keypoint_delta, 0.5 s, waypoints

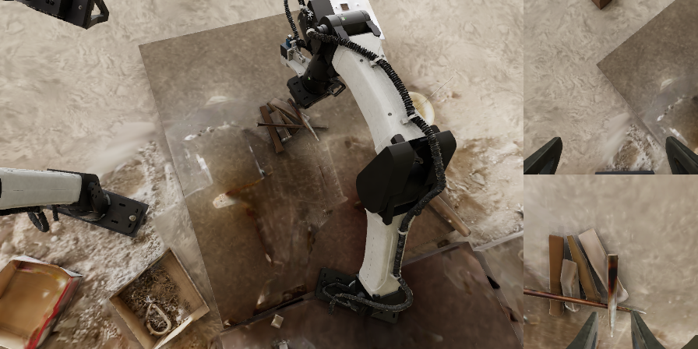R 172 617 344, -1 100 5, 84 -2 54, 30. L -253 405 374, 16 89 43, 94 -1 -33, 94. Camera 701, 11 96 25, 99 -11 0

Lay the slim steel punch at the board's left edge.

R498552509511498476504502470
